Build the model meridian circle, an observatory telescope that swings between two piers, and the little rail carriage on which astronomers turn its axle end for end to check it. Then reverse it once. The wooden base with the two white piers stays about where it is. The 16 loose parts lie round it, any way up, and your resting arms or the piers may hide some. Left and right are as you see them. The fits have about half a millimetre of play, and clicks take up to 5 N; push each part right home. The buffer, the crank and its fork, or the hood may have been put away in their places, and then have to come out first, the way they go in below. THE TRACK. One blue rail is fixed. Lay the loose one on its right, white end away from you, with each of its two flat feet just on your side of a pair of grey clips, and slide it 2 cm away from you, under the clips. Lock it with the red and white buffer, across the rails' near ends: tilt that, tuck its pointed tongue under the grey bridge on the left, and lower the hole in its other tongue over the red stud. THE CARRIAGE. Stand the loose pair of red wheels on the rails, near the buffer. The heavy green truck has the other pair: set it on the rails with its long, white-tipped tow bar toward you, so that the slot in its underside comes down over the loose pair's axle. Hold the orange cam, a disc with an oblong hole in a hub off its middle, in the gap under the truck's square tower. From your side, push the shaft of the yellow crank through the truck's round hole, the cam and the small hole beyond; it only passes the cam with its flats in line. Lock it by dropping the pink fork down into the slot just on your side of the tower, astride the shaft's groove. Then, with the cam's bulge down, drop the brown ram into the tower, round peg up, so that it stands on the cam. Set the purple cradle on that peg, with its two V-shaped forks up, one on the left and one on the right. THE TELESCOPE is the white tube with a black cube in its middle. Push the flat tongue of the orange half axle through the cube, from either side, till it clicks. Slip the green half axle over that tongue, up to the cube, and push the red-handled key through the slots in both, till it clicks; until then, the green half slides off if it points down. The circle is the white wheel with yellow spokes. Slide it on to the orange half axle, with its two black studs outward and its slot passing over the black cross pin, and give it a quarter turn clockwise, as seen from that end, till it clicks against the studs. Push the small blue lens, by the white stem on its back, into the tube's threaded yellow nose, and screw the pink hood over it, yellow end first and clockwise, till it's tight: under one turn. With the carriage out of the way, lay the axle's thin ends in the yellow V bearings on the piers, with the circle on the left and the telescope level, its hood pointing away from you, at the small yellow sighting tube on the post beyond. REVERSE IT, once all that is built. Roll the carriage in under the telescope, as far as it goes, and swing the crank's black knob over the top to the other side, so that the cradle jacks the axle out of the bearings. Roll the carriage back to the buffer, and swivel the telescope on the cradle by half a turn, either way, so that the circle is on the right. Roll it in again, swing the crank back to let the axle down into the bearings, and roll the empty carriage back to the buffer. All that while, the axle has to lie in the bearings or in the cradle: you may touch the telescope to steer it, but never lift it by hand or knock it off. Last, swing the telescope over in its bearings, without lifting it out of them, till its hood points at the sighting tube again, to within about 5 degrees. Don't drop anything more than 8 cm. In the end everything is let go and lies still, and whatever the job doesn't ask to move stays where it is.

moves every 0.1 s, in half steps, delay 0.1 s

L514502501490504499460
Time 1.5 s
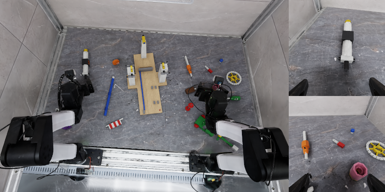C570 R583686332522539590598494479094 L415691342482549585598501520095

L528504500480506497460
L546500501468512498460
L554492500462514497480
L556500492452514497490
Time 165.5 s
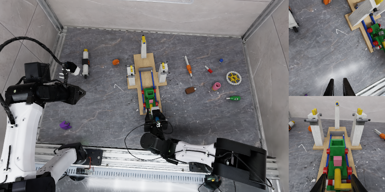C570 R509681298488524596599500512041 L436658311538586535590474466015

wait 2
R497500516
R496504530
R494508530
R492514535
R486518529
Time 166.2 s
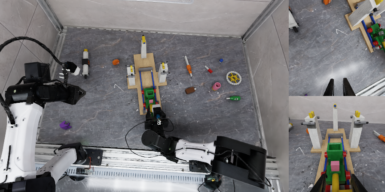C570 R510680301490523597599500511041 L436658311538586535590474466015

R484516529498494500500
R482514527498494502500
R481510519498494504500
R479508519498494504500
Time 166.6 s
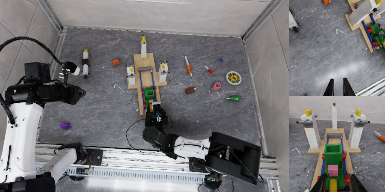C570 R510682305490523597599499511041 L436658311538586535590474466015

R479506521498494502500
R482508523
R480506523498496502500
R479506519498494504500
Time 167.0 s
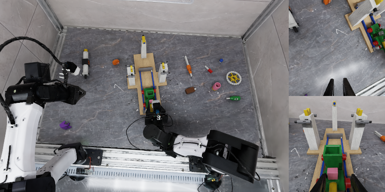C570 R510683307490523597599499511041 L436658311538586535590474466015

R479504516498494504500
R481504513498494504500
R483504511
R483506511
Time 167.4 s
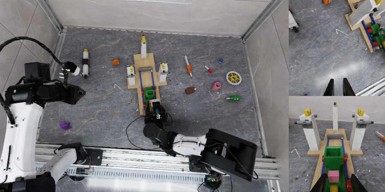C570 R509682308489523597599500511041 L436658311538586535590474466015

R485506511498496502466
R486504507498498502466
R490500505498498502484
R498500502498500502491
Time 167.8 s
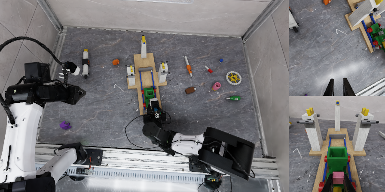C570 R508683309487524596599500513017 L436658311538586535590474466015

R498500502498500502491
R498500500500500502491
hold
hold
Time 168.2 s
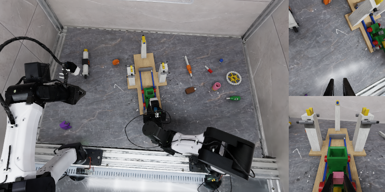C570 R507683309487524596599500513017 L436658311538586535590474466015

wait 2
R498494496
R498488494502498502490
R498484494
R497482492504498502490
R500472494
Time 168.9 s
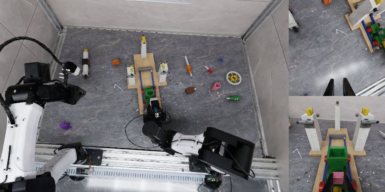C570 R507683309487524596599500513017 L436658311538586535590474466014

R500462494
R500452494
R500444494
R500448496506500502490
R500452498508502503490
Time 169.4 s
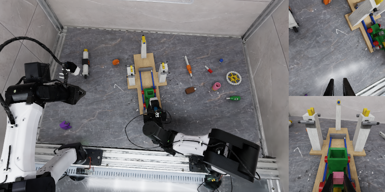C570 R508682308486526596599499515017 L436658311538586535590474466014

R500460498508502503490
R500468498506502502490
R500470498506502502490
R500470498506502502490
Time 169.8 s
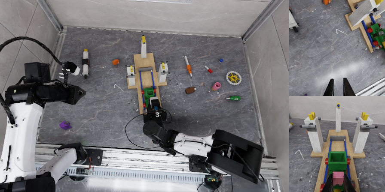C570 R507679308486525596599500514017 L436658311538586535590474466014

R500476498
R504490498
R506502498
R506504500
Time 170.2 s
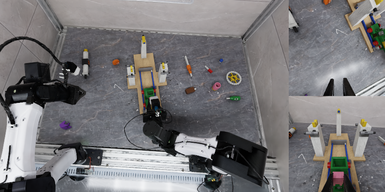C570 R507675308486522597599501514017 L436658311538586535590474466014

R504504500
R504504500
R502506500
R502506498
R502504500
R502504500
R502504500
R502504498
R502486502
R504468504
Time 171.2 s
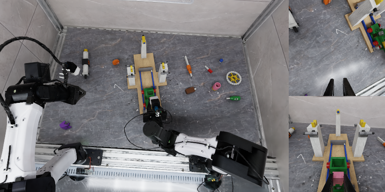C570 R507675308487522597599500514017 L436658311538586535590474466014

R514456503493498492490
R520450505489494485490
R536454499480490475490
R552464496472488466490
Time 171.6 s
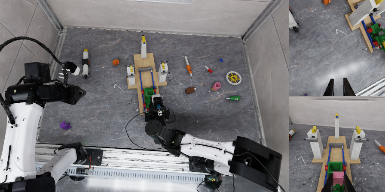C570 R510668308487523596599499514017 L436658311538586535590474466014

R557490490463484458490
R555514484459482455490
R549544483453482453490
R543560479449482453490
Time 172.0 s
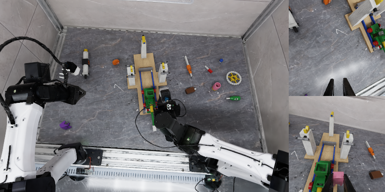C570 R519661308487537592597487519017 L436658311538586535590474466014

R540560477447482458490
R540552473447484464490
R542550469448486470490
R542548465448488472490
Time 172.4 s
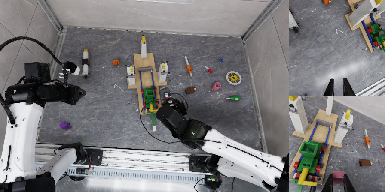C570 R526668306492559580592473528017 L436658311538586535590474466014

R541548461446488474490
R539546457444490476490
R539548455440492478490
R539548451438492480490
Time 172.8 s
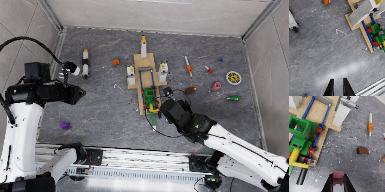C570 R532673303498576565588470537017 L436658311538586535590474466014

R536546447439494482490
R534542443439496484490
R532538440437498486490
R532534438437500488490
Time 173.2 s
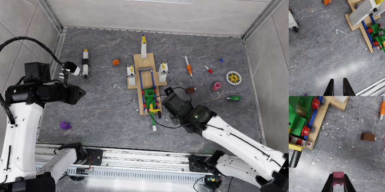C570 R537679298504590544585474545017 L436658311538586535590474466014

R528534440435502493490
R522534440435502495490
R511544451433504495490
R501552458434506497490
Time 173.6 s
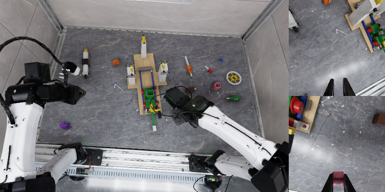C570 R541683293509598520586482548017 L436658311538586535590474466014

R494556468440506500490
R494552470448508502490
R494538472458506503490
R494530474466504502490
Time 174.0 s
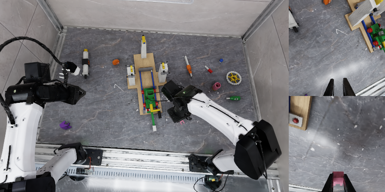C570 R540692293511599497587492548017 L436658311538586535590474466014

R496526476472504502490
R498524478474504502490
R499522480476504502490
R499516482480502503490
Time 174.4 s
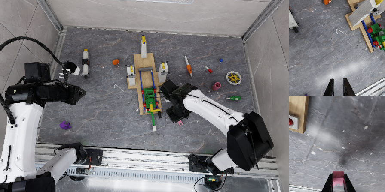C570 R540697292510599489588496547017 L436658311538586535590474466014

R499514484484502503490
R501516484484502503490
R503520482484502501490
R504520478484502499490
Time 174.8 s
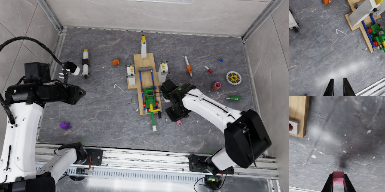C570 R539698293509599488588498547017 L436658311538586535590474466014

R506518475482502499490
R508514473482502499490
R510514471482502497490
R510512469482502497490
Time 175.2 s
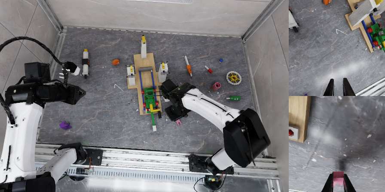C570 R538699293508599489588498547017 L436658311538586535590474466014

R510512469482502497490
R510510471482502497490
R510506475486502497490
R507502483490500499490
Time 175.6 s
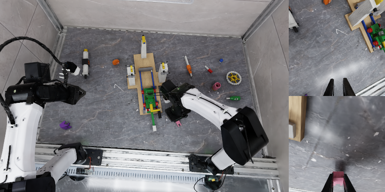C570 R539700291508598484589500546017 L436658311538586535590474466014

R505498490
R502498496
hold
hold
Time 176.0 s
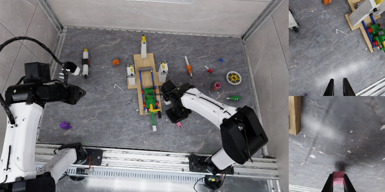C570 R539700289509598480589501546017 L436658311538586535590474466014

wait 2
R500506502
R498512502
R498512502
R496516502502500498490
R494518506
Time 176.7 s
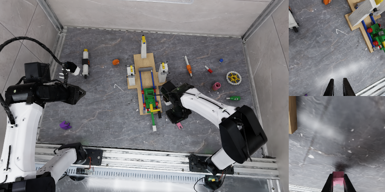C570 R540701289510597479589501546017 L436658311538586535590474466014

R494518506
R494514506
R495508508506500502490
R495504508506500502490
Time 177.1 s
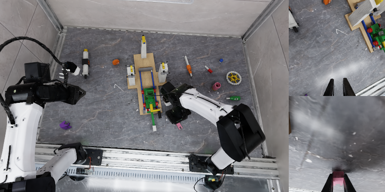C570 R540703289510597478589501546017 L436658311538586535590474466014

R495504508506500502490
R494504506
R496502506
R496502506
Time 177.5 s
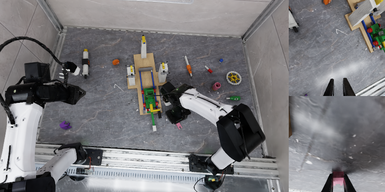C570 R540704289510597479589501546017 L436658311538586535590474466014

R496502506
R496502506
R496502506
R496502506
R496502504
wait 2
